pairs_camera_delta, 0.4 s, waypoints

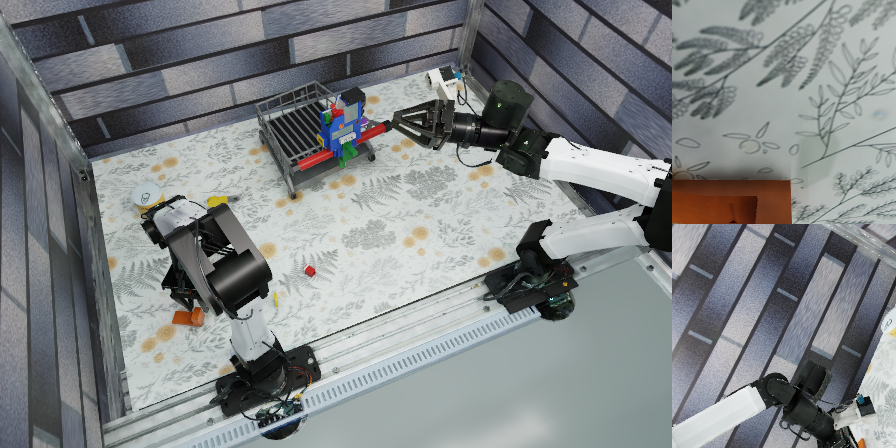R 116 -191 896, -99 -14 2, 0 15 99, 38. L -285 170 1008, -3 77 64, 99 10 -7, 31. Camera 955, 0 -59 -81

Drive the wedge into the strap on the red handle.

R: grip=+1 | L: position x=-1 y=+7 z=+4 rotation rx=-0.8 ry=+0.7 rz=-0.1 grip=+1
